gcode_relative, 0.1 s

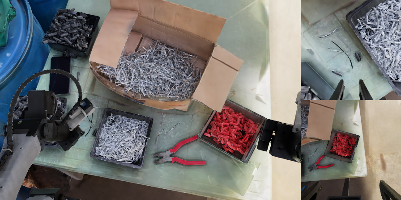R 273 -276 316, 45 0 -89, -1 -100 0, 93. L 233 241 76, 35 -22 -91, -54 -84 0, 26. Camera 51 -32 896, 37 9 -92, 24 -97 0

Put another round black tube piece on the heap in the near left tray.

T2 G91 G1 X-0.2 Y-1.6 Z-2.4 A-0.4 B-0.1 C-0.5 S26.1
